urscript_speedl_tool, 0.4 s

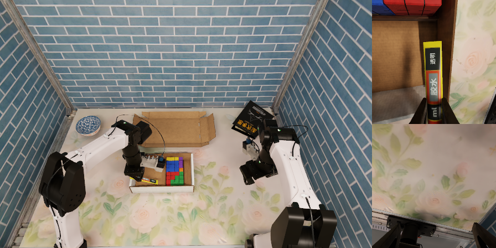R 260 726 352, 0 100 -1, 94 0 35, 88. L -182 805 391, 8 97 -22, 3 -23 -97, 19. Camera 895, 0 77 64, 100 0 0

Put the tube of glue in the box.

speedl(in_tool([0.000, 0.000, 0.000, 0.00, 0.00, 0.00]), a=5) # right
rq_move(11) # right
speedl(in_tool([-0.012, -0.014, 0.086, -0.02, -0.01, 0.00]), a=5) # left
rq_move(212) # left
